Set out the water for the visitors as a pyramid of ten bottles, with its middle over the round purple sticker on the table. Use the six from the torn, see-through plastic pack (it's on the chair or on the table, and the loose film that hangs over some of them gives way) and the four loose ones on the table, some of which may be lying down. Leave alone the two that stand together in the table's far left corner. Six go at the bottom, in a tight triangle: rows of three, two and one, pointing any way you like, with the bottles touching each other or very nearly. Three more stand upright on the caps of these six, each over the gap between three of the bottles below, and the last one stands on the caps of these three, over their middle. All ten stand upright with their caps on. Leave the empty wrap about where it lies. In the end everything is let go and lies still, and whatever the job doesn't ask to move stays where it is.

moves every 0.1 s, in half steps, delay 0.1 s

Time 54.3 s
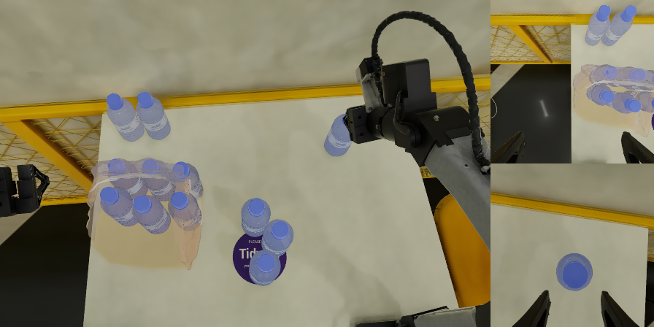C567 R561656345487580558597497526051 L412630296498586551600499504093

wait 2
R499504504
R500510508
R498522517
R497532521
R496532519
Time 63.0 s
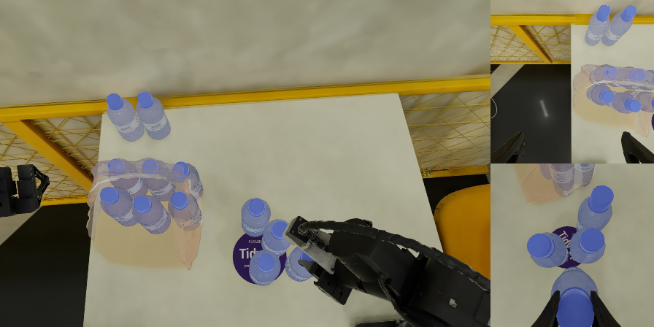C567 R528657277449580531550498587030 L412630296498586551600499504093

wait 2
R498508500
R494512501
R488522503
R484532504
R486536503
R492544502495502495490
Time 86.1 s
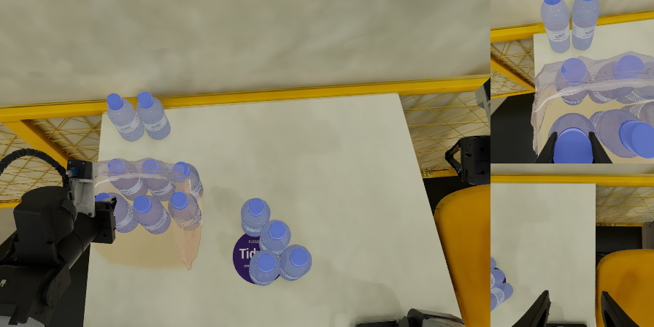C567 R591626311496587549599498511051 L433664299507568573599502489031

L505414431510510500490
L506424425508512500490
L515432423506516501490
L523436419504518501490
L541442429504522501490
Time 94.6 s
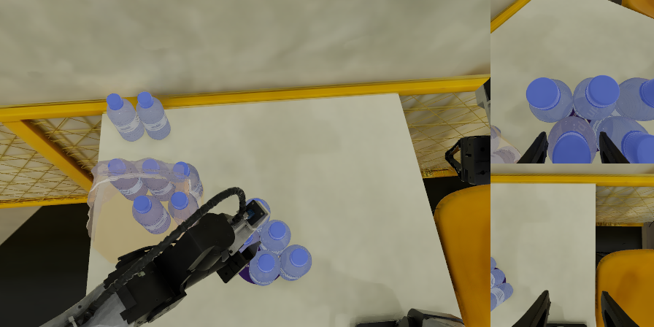C567 R591626311496587549599498511051 L502669285558568545560502420051

L478448484
L472428486500494500500
L465422483500490500500
L446436488498484502500
L430452491497478503500
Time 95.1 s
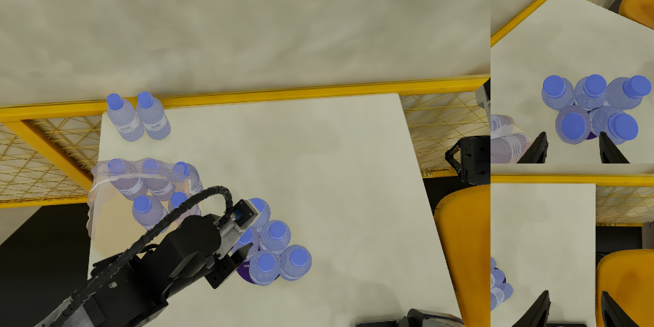C567 R591626311496587549599498511051 L498657282558566547562502421051

L416474499495474505500
L408484509495470505500
L403492516495468505500
L403498516495468505500
L405506513495468505500
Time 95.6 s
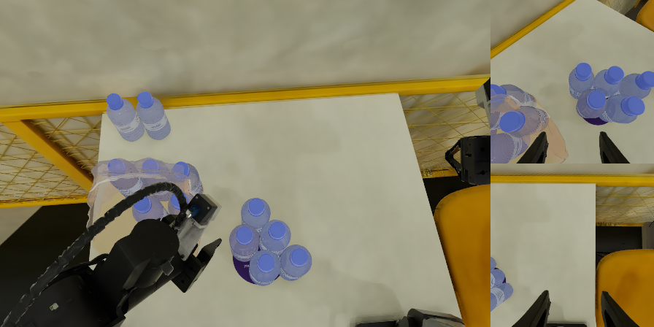C567 R591626311496587549599498511051 L483650282550566556573502432051

L407514513495468505500
L407520513494470508500
L407522515493470506500
L409524516493472506500
L413528515493474506500
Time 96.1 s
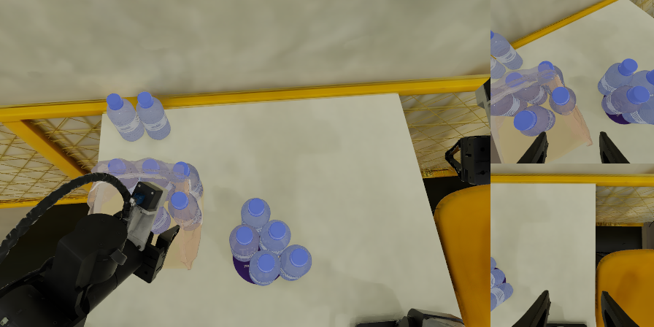C567 R591626311496587549599498511051 L464649286536566566587502451051

L446524508495486505500
L459528511495492503500
L466532514495494503500
L462532521497490503500
L479520515
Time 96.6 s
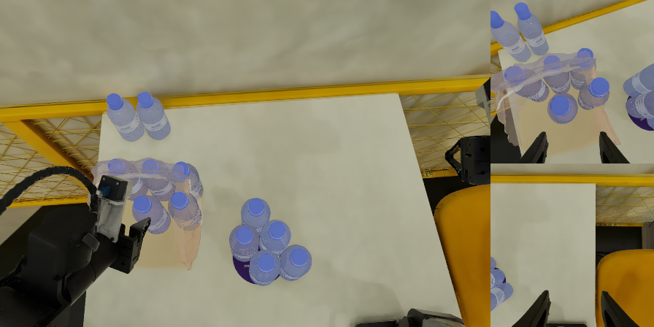C567 R591626311496587549599498511051 L451654289524568569594502465051

L496516517
L502518520
L503522522
L503520522
L503516522502502500500
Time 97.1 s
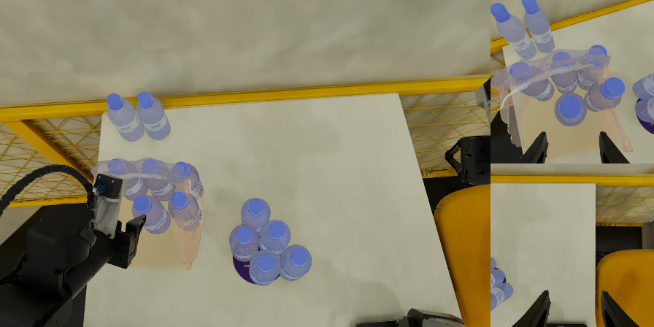C567 R591626311496587549599498511051 L449657291522568570595502468051

L504516520
L502518520
L500518518
L501512514
L502508510
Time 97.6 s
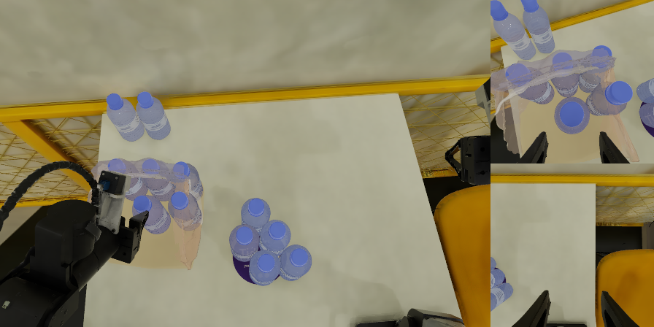C567 R591626311496587549599498511051 L449660294522568570595502468051

L502504508
L501504506
L501506506
L501506506
L501506506
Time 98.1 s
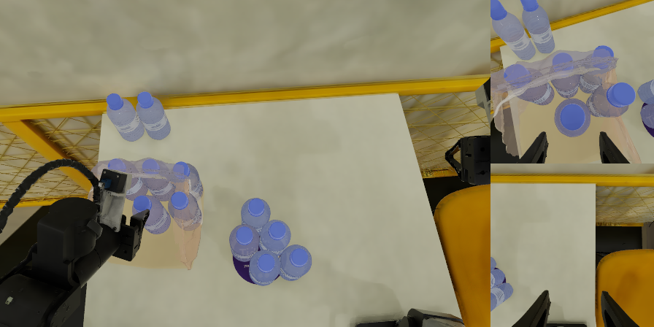C567 R591626311496587549599498511051 L449660295522568570595502468051

L503504503
hold
hold
hold
hold
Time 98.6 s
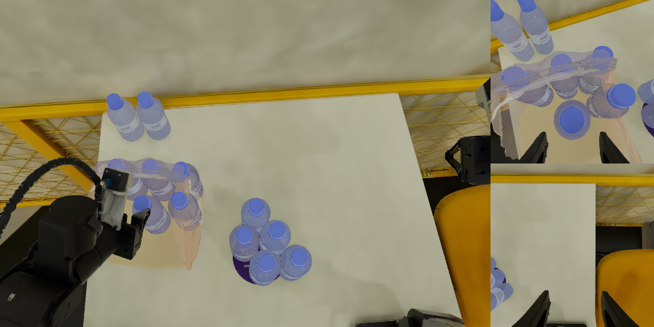C567 R591626311496587549599498511051 L449661295523568570594502467051

L501508504
L502514508
L504524516
L504524520
L504516520
L504510520
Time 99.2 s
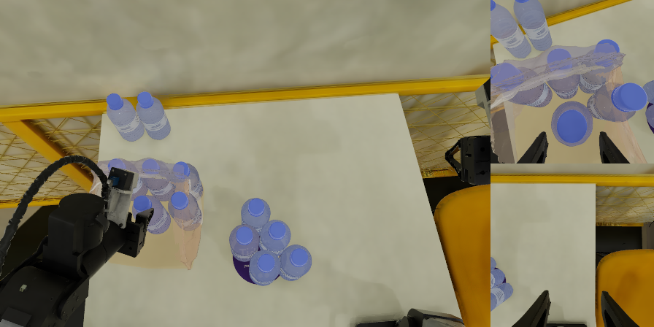C567 R591626311496587549599498511051 L450666297522570568594502467051

L504506518
L504508516
L504510516
L504510516
L504510516502498500500
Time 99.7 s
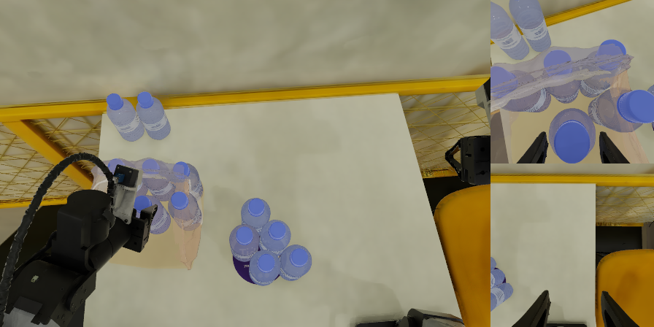C567 R591626311496587549599498511051 L451669299523569569594502467051

L503506512
L502500508
L501496504
L498496502
hold
